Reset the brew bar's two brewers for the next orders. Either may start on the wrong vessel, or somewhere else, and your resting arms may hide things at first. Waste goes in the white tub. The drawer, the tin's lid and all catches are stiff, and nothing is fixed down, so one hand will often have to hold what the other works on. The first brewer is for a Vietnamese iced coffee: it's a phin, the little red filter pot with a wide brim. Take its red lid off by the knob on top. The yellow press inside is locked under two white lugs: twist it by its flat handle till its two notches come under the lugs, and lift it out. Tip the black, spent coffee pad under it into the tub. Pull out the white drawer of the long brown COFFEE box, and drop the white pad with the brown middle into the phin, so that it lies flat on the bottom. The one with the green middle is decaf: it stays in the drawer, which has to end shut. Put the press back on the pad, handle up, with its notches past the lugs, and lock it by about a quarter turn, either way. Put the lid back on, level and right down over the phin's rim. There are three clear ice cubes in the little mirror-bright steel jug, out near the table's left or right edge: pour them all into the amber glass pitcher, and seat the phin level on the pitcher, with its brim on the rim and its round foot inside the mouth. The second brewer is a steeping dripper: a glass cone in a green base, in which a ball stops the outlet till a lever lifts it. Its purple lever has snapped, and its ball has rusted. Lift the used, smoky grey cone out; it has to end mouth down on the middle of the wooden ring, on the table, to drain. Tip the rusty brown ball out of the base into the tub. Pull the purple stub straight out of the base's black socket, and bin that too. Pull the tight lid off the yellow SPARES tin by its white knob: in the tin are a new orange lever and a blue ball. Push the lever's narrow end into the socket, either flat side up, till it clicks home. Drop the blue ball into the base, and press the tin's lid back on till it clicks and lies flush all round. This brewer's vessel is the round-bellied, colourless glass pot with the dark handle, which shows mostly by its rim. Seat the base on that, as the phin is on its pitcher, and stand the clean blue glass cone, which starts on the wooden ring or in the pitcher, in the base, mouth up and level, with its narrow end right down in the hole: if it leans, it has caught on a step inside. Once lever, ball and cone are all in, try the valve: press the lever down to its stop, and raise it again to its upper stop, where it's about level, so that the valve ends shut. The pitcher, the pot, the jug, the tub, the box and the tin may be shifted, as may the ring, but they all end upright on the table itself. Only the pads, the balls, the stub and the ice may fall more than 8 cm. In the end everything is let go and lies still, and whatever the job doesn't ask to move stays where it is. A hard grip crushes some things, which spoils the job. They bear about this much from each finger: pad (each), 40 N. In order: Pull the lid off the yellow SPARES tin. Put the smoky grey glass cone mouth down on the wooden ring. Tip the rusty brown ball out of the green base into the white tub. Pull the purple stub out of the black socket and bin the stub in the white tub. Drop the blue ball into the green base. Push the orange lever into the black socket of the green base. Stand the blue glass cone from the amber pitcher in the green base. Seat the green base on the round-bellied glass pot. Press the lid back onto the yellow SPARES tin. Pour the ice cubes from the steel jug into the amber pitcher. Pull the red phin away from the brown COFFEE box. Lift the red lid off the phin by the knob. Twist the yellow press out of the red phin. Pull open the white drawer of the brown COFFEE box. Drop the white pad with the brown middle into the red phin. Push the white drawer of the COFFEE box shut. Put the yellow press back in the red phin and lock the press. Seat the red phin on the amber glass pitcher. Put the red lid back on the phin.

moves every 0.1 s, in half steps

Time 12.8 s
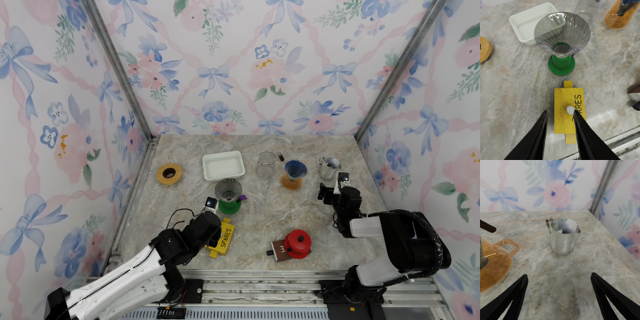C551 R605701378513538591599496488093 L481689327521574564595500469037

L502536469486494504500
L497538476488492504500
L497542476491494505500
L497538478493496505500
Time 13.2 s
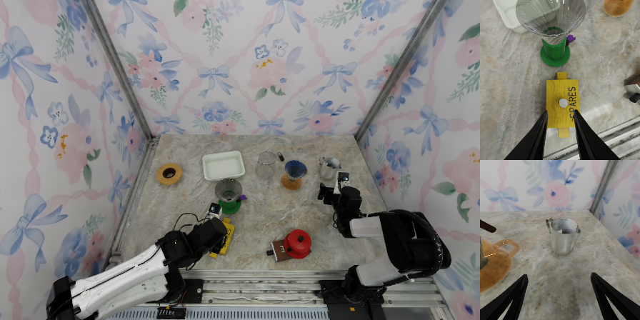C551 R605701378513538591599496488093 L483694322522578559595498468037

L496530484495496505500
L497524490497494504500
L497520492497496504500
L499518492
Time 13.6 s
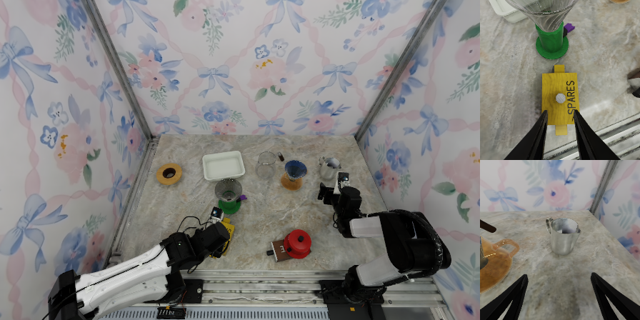C551 R605701378513538591599496488093 L484698320521581555595498468037

L499516494
L501516494500496502500
L496512499
L494508503
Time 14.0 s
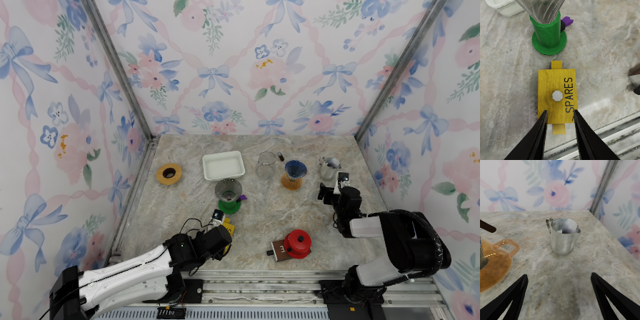C551 R605701378513538591599496488093 L485700319521581554595497468037

L492504503
L492502503
L492502503
L492502503
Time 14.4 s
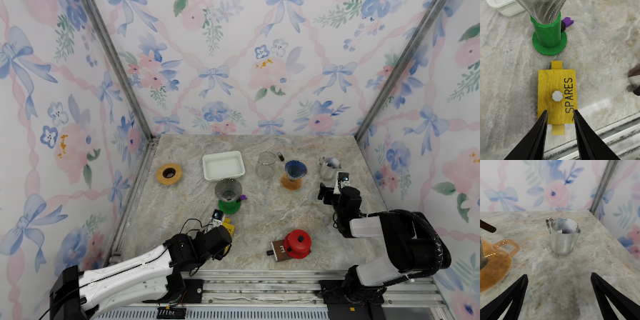C551 R605701378513538591599496488093 L485700319521581555595497468037

L492502503
L494504503
L496502501
hold
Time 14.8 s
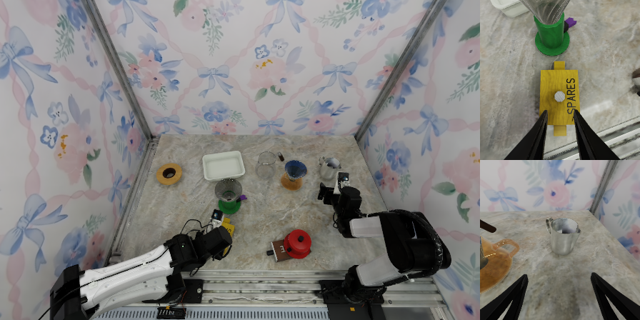C551 R605701378513538591599496488093 L484700319519581556595498470037

hold
hold
hold
L502514512
L503524520
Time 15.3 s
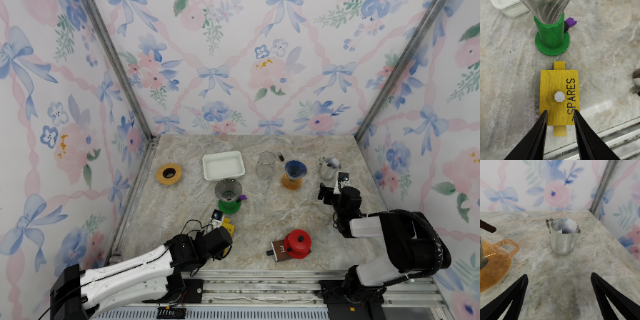C551 R605701378513538591599496488093 L484701320518581556596499470037

L505526522
L511522521498506498500
L519514520499508494500
L518514518499508494500
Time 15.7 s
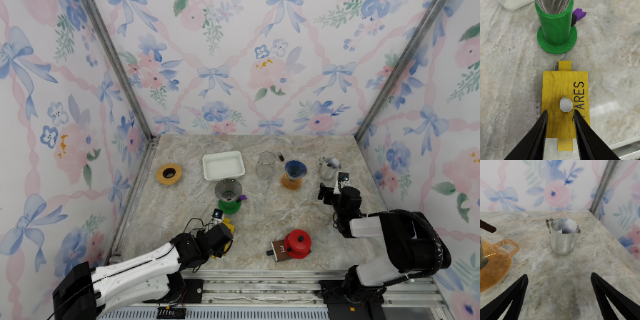C551 R605701378513538591599496488093 L483706323515582555596502472037

L518510514499508494500
L518508512499508494500
L518508512499506494500
L516512512499506494500
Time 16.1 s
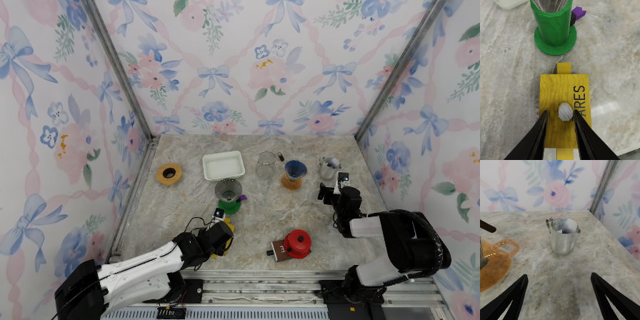C551 R605701378513538591599496488093 L484708324516582555596501471037

L514512512499506494500
L513506510499506494500
L515500506499506494500
L512498502499506496500
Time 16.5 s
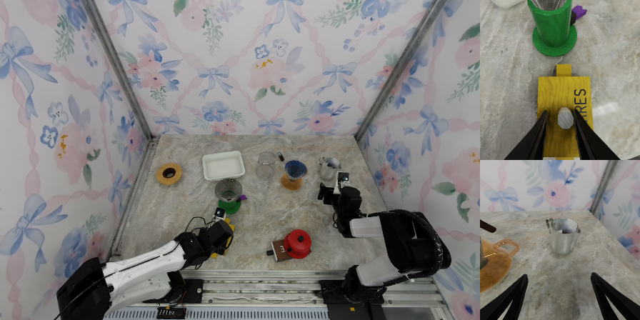C551 R605701378513538591599496488093 L485710325516582555596501471037

L510498501499504496500
L508498501499504496500
L508498501499504496500
L508500501
L506500499
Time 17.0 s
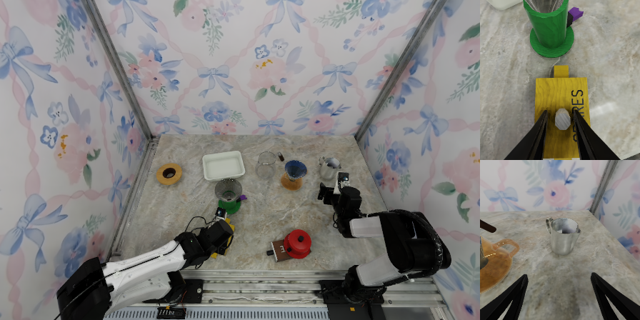C551 R605701378513538591599496488093 L486709325518582555595500469037

L502500500500502498463
L500500500500500500463
L500500500500500500483
L498500500500500500483
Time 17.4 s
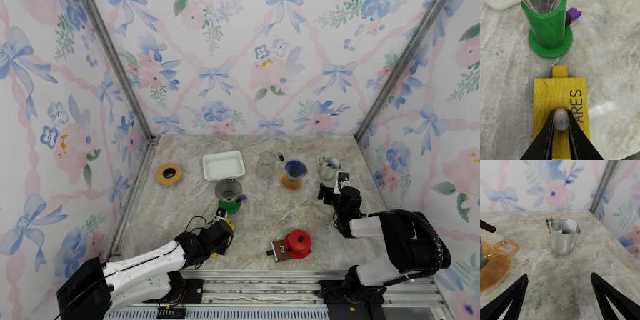C551 R605701378513538591599496488093 L486709325519582555595499468017

L498500500500500500483
hold
hold
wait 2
R479482491498486498500 L500490500500508500490
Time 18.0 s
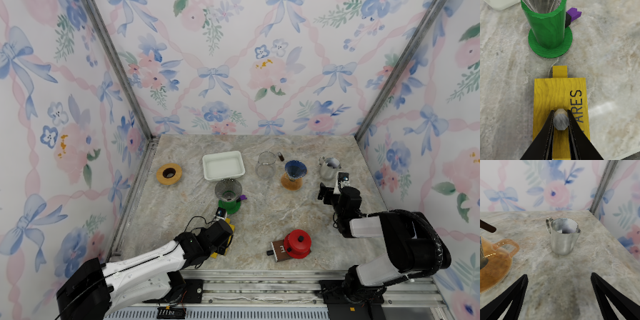C551 R605701377513539591599496488093 L486709326519582555595499468018

R455462482494474497500 L500482502500516500490
R451454478493470495500 L500478502500518502490
R436448476493462495492 L502482502500528502490
R430460473487456494492 L508484503502538502490
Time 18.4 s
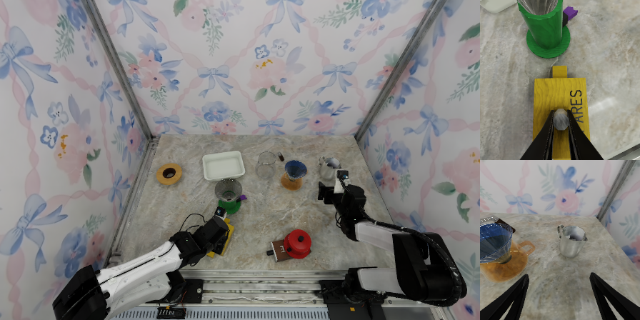C551 R599693375502538592600494501088 L484708326523582552592499461018

R436474476485462494495 L511484505502536500490
R428474471485456494495 L514488502504542499490
R421478466483452492495 L518490502504546499490
R438486472487462494500 L516490502504538497490
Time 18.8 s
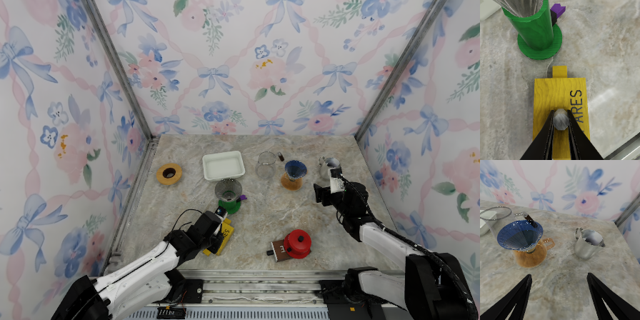C551 R589688371485544589598492521081 L483709326529584547585500447018

R431484469489458495495 L521484503505540495490
R425486465489452495495 L523484505505542495490
R412482461489444495494 L523484507505544495490
R406474460493440495500 L523484507505546495490
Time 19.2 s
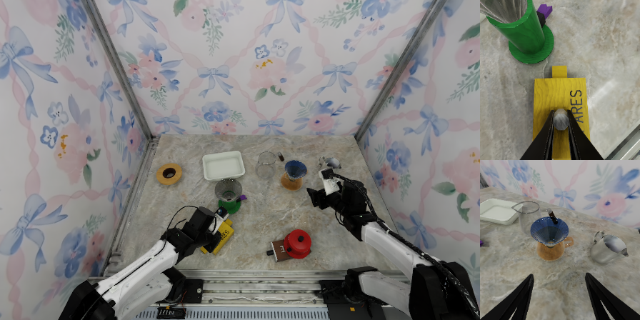C551 R579687367468549581591491541075 L483709327536583542576500435018

R404478456494440497494 L525484505505548493490
R401484452494438497495 L524484501505548495490
R403488450494438499493 L524484499503546496490
R403490450494438501495 L524484497501546496490
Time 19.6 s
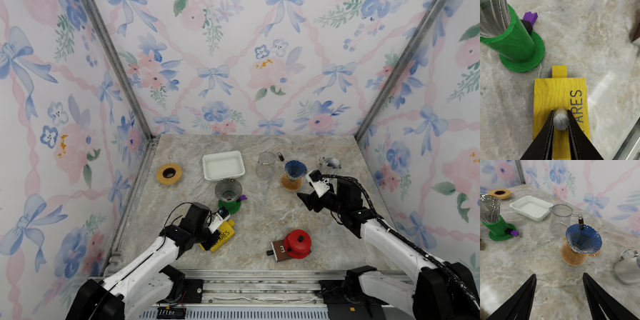C551 R565684361447551568575491565067 L484709328543583536563501423018

R405496450494438501494 L522484497501542496490
R402500448494438503500 L520484495501540496490
R404502448497438504493 L519484493499538496490
R404502448497438506495 L517484494499534496490
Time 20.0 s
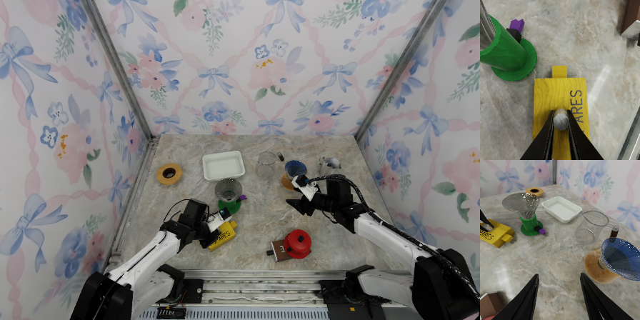C551 R551686355430553548554494584060 L485709328548582530551501414018

R404504448497438508494 L516484496499530496490
R404502448497438508500 L515484494499528496490
R432496460499454508500 L513484494497522496490
R432498460501454510500 L513486494497522496490
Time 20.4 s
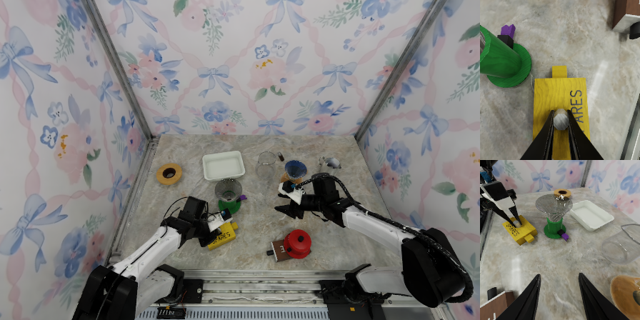C551 R539689349420552528531497595056 L485709328551583525542502409018

R428502459500452512500 L514486496497522496490
R437500464500460512500 L512486496497518496490
R437508464500458514495 L512486496497518496490
R435512464502458516495 L511486494497520496490
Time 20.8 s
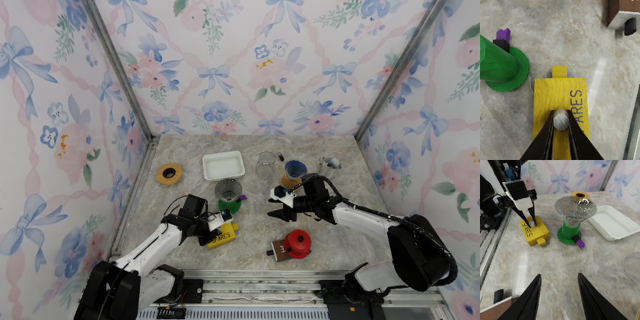C551 R530692345414550512513499599053 L485709328552583522536502407018

R437514468502460516500 L511486494497518496490
R439528468502462516500 L511490494497516496490
R444532469502464518500 L511492494495516495490
R442540471502464518500 L509494495495514495490
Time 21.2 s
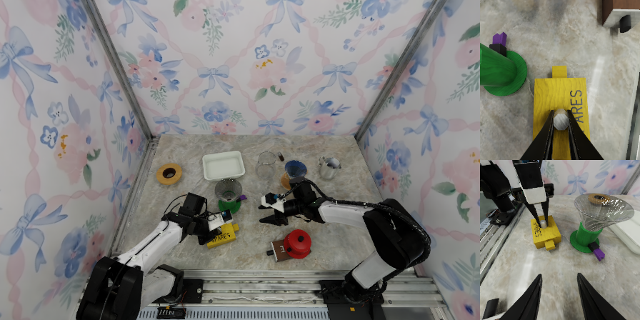C551 R522701341412547497497501600052 L485709329554582519531502405018

R454526476502470516500 L509494495496512497490
R461518479504474516500 L509498493496510497490
R465510482504476516500 L509500493496508499490
R465514482502476514500 L507502493496508499490
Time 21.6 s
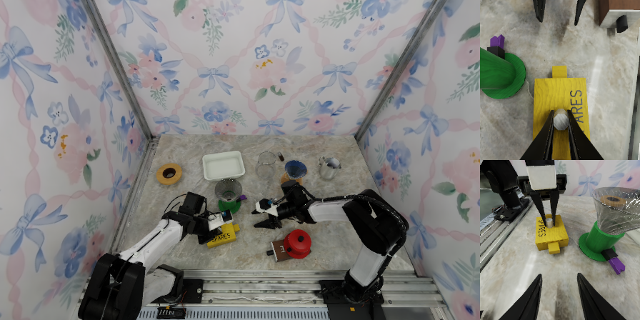C551 R517707339411544489487500599052 L486709329555582518528502404018

R469518480500478512500 L507504493496506499490
R475514479499482510500 L505504493496506499490
R479508481497484510500 L505506493496506499490
R482506482497484508500 L505508493496506499490
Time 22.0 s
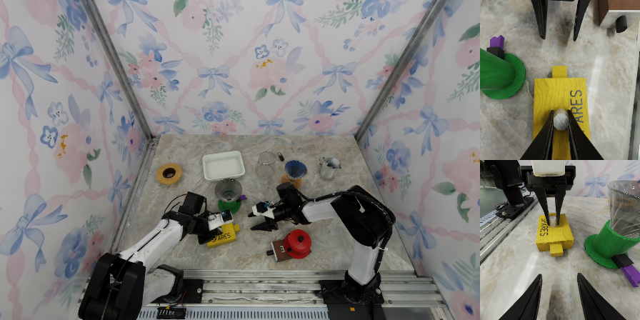C551 R514710338410541484482499598052 L486709329555581518528502404018

R484506482497486508500 L505508493496506501490
R484508482497486506500 L505510493496506501490
R485510478495486507500 L505510493496506501490
R487508481495486505500 L505510493496506501490
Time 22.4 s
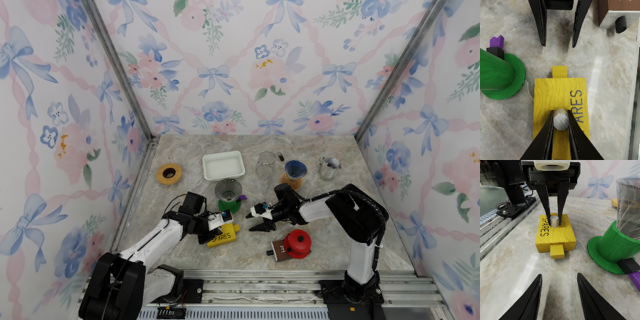C551 R512712337410540482479498598052 L486709329555581518528502404018

R492504483495488505500 L505510493496506501490
R494498485497490504500 L505510493496506501490
R496498482494492503500 L505510493496506501490
R496498482494492503500 L503510494496506501490
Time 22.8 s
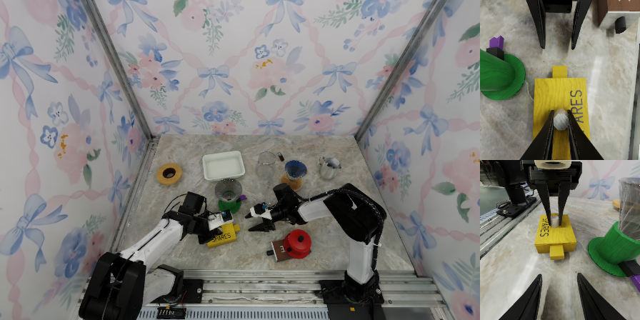C551 R512712337410539481478497597052 L486709329556581517528501404018

R498500482494492503500 L503510494496506501490
R498500486494492503500 L503510494496504501490
R499502490496494501500 L503510494496504503490
R499502494 L503510494496504503490
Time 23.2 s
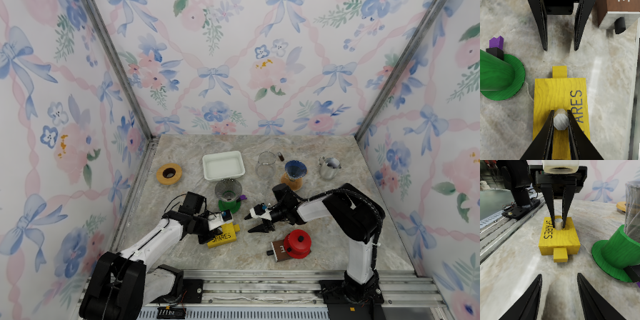C551 R511712336410538477475498597052 L486709329556581517528501404018

R501502496 L503510494496504503490
R501502496 L501510496
R502502498 L501510496
L501510496
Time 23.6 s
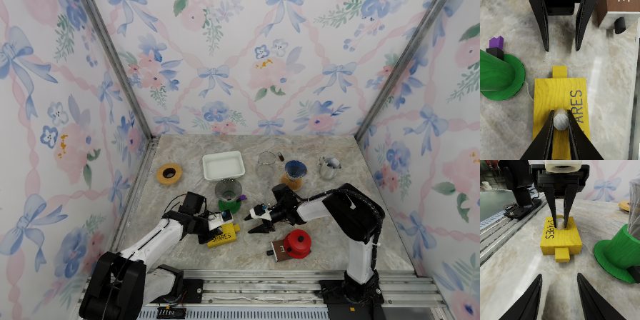C551 R511712335411538476474499597052 L486709329556581517528501404018

L503510494
L503510496
L501510496
R482504500 L501510496
R469506498 L501510496
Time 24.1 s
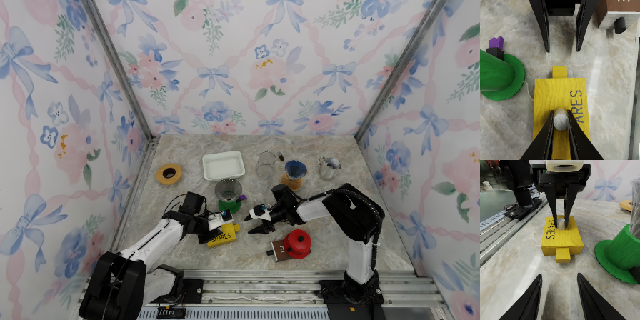C551 R510712334411538475473499596052 L486709329556581517528501404018

R468508500500500500500 L501510496
R468510504 L501510496
R473508512 L501510496
R476508513502506500500 L501510496
